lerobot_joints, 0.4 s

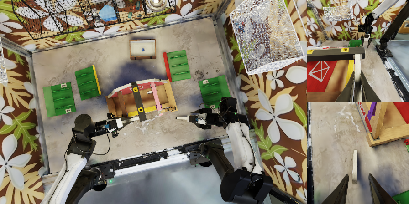R joints -26 74 34 -55 -39 -104, 187 -272 67, 19 59 -78, 97 -24 5, 43. L joints -24 78 39 13 60 24, 243 32 205, 4 -97 -22, -100 -5 0, 11. Camera 248 -70 867, 8 -2 -100, -21 -98 0
{"right_j1.pos": -25.7, "right_j2.pos": 73.9, "right_j3.pos": 34.5, "right_j4.pos": -55.4, "right_j5.pos": -38.6, "right_j6.pos": -104.2, "right_grip.pos": 46, "left_j1.pos": -24.1, "left_j2.pos": 78.0, "left_j3.pos": 38.5, "left_j4.pos": 12.9, "left_j5.pos": 60.0, "left_j6.pos": 23.6, "left_grip.pos": 12}

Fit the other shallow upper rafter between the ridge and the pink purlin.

{"right_j1.pos": -25.9, "right_j2.pos": 75.1, "right_j3.pos": 34.0, "right_j4.pos": -56.8, "right_j5.pos": -40.1, "right_j6.pos": -103.7, "right_grip.pos": 45, "left_j1.pos": -24.1, "left_j2.pos": 78.0, "left_j3.pos": 38.5, "left_j4.pos": 13.0, "left_j5.pos": 60.0, "left_j6.pos": 23.5, "left_grip.pos": 0}
